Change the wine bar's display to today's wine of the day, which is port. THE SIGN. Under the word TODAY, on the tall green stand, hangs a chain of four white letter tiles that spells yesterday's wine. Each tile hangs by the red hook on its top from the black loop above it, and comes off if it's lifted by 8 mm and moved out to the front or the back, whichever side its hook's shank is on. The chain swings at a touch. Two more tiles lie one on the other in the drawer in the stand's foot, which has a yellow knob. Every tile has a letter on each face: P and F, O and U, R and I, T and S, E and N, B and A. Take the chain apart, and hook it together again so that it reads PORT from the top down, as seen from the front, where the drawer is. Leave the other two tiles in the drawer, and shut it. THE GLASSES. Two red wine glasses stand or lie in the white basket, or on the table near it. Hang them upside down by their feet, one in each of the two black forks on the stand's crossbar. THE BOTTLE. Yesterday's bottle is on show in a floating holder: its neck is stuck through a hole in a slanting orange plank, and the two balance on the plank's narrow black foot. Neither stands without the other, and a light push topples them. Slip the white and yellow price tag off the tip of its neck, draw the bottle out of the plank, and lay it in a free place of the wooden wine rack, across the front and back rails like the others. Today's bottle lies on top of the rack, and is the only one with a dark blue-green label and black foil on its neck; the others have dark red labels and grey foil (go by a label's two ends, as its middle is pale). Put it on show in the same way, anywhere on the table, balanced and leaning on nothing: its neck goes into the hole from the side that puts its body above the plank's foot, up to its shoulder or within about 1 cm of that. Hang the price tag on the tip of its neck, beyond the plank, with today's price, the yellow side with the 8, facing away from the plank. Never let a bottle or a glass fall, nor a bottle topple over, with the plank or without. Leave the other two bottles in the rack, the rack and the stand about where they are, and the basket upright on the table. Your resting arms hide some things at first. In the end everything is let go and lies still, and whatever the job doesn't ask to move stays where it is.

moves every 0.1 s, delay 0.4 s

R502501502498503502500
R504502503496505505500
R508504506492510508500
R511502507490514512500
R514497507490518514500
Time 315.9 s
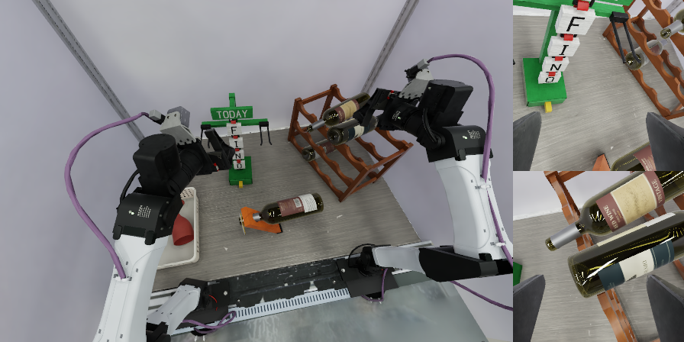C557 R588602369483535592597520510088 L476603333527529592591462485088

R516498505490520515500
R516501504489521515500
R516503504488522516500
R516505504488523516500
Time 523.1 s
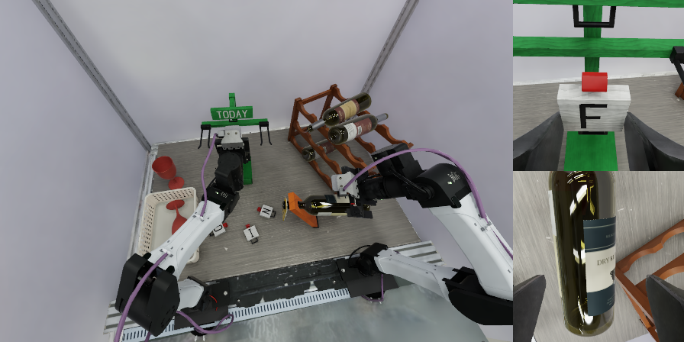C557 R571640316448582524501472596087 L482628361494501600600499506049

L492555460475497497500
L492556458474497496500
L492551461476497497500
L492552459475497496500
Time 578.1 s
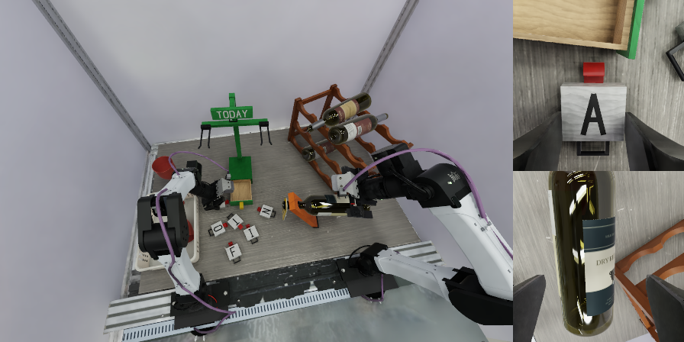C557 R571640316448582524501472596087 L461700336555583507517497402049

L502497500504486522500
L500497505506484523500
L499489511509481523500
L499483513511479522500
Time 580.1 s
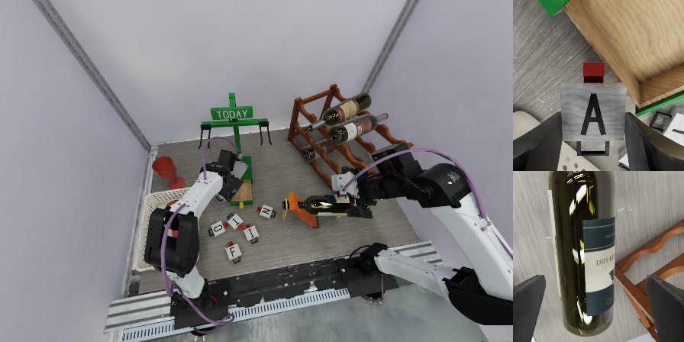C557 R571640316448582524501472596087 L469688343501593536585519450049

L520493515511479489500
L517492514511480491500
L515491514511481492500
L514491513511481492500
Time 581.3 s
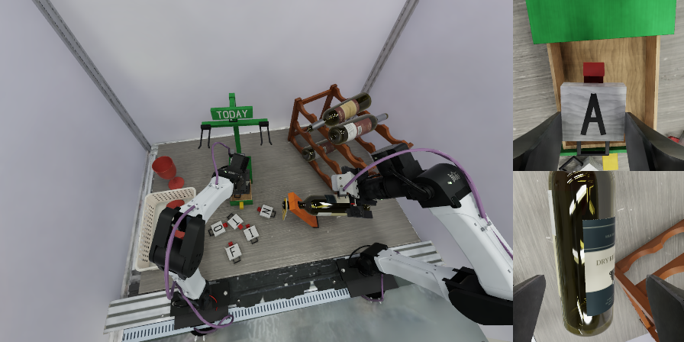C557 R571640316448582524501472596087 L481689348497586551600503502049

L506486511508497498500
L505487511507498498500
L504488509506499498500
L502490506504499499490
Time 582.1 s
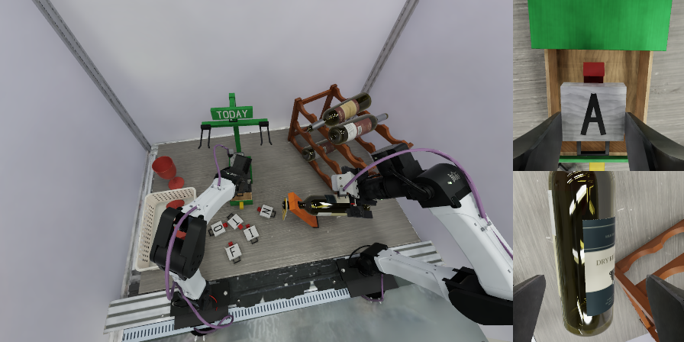C557 R571640316448582524501472596087 L483689350495583556600500508049

L501498501
hold
hold
L501507501
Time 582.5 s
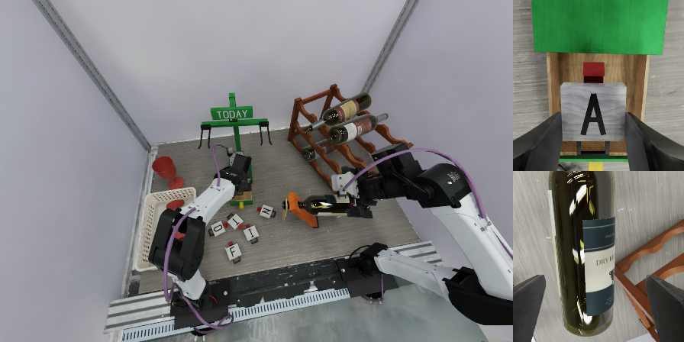C557 R571640316448582524501472596087 L483687350495582557600500509049

L501513501
L501520501
L500527500
L499529496497500501500
L498532494495500502500
L498534494495500502500
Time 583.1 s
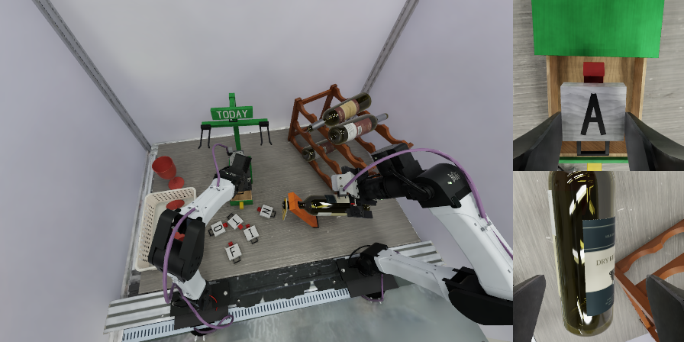C557 R571640316448582524501472596087 L483686352496580559600499509049

L498536493494500502500
L497537492494500502500
L497536492494500502500
L497535492494500502500
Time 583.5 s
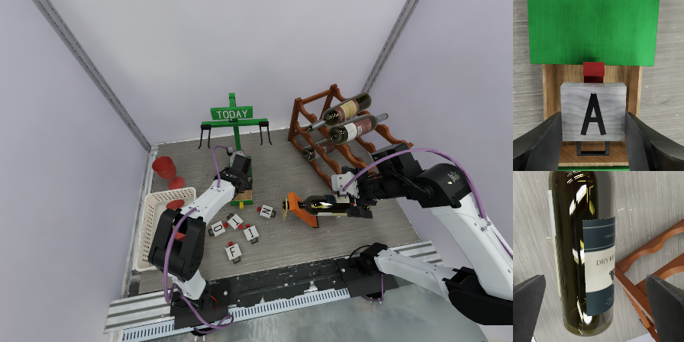C557 R571640316448582524501472596087 L484687353497579562600497509049

L497535492494500502490
L497535492494500502504
L497535492494500502500
L497534492494501502500
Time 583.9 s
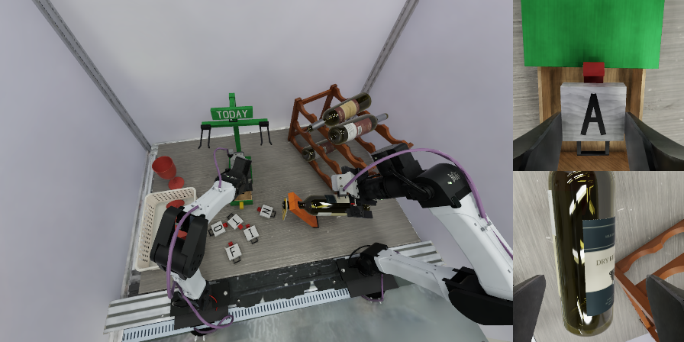C557 R571640316448582524501472596087 L484690353497579561600497509049

L497533492493501502500
L498533492493501502490
L498533492493501502490
L499533492493501502504
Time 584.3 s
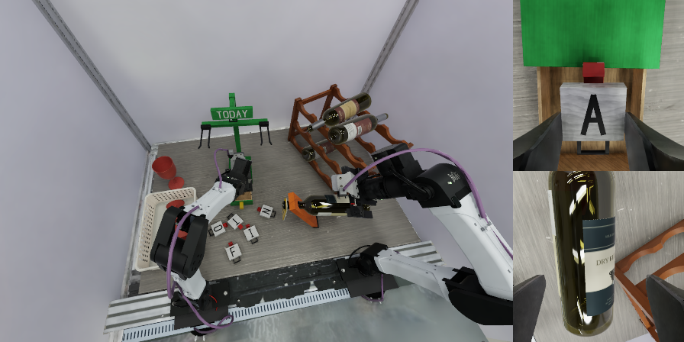C557 R571640316448582524501472596087 L484691353496578562600498509050

L498533492493501502500
L498533492493501502500
L498533492493501502514
L498533492493501502509
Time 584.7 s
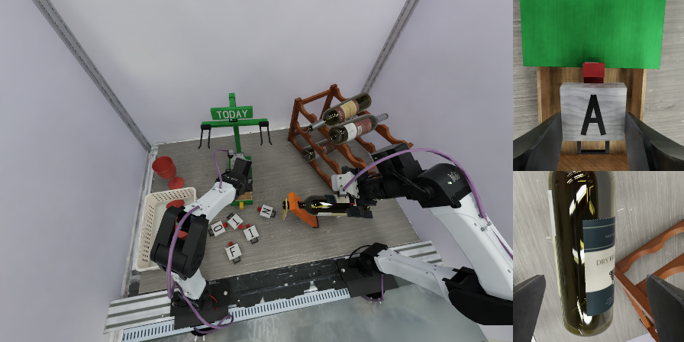C557 R571640316448582524501472596087 L484691353496578562600498509049

L498532492493501502507
L497525490493501502500
L498513493496501501500
L500502497
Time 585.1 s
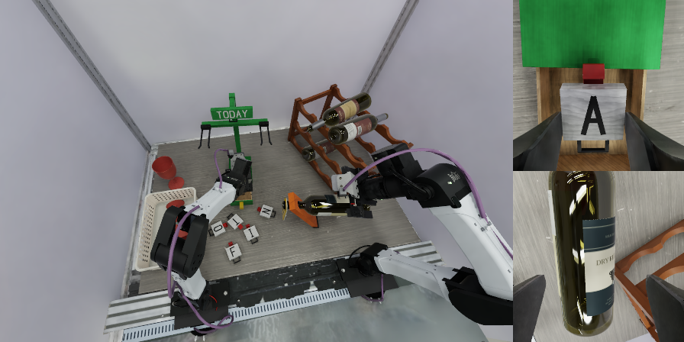C557 R571640316448582524501472596087 L484693353496578562600498509060

L500500498
L500488497
L500476497
L499463497
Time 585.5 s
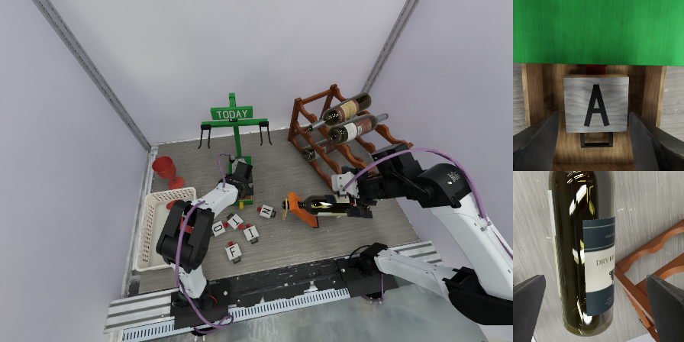C557 R571640316448582524501472596087 L484699351496582558600500508058

L499451496
L502447495500496498516
L507450493500492496516
L510463485497485494512
L513474477494480492500
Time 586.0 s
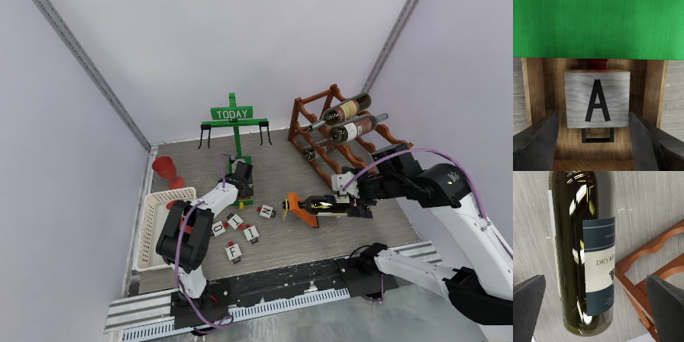C557 R571640316448582524501472596087 L483697350495584555600501508058

L514481473492476491500
L514483474492473491500
L513482477493471491500
L514484479493470491500
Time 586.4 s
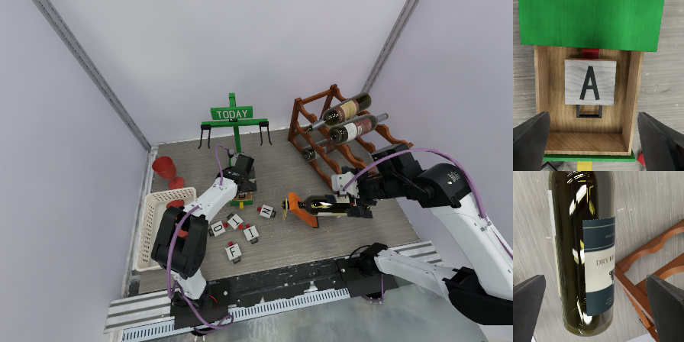C557 R571640316448582524501472596087 L487689347495585552599496515074

L514487479491470492500
L513489479490470492500
L514491480488471493500
L515494479487471493500
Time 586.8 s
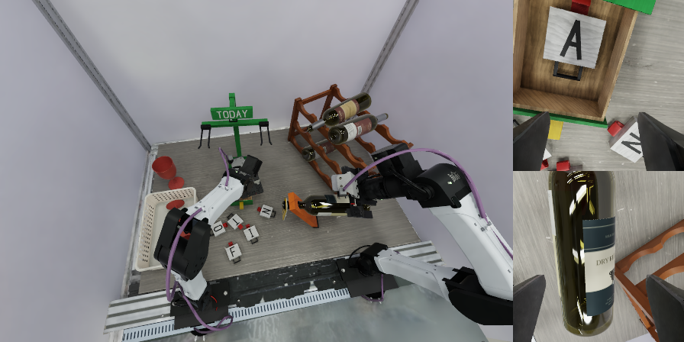C557 R571640316448582524501472596087 L493687340493590543592489537074

L517493478485472493500
L518492477485472492500
L518490477484472493500
L518490476484472493500
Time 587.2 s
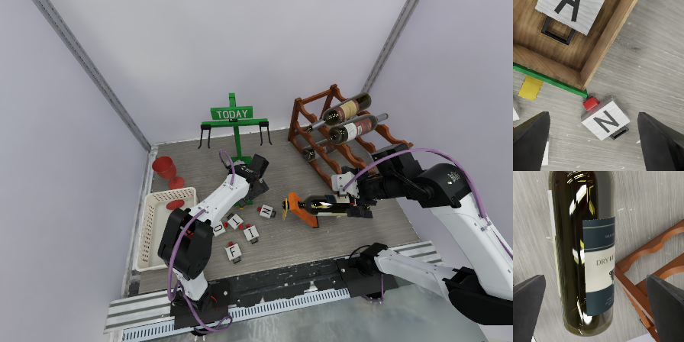C557 R571640316448582524501472596087 L498685336492594534579485559074

L518491477483472494500
L518492477483473495500
L515496479484476496500
L513499480486479497500
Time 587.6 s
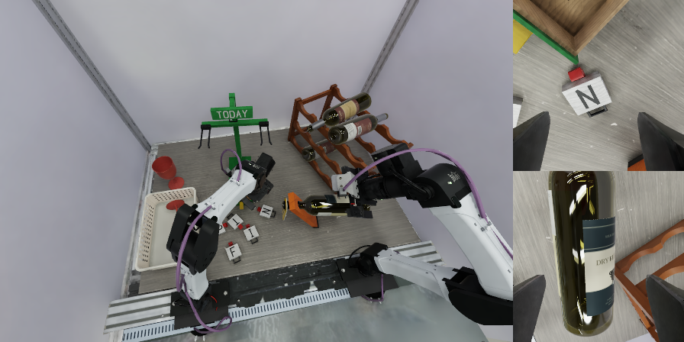C557 R571640316448582524501472596087 L505683332494597522561486578074

L506506482489484499500
L503509487491489500500
L500511490494493501500
L497513491494495502500
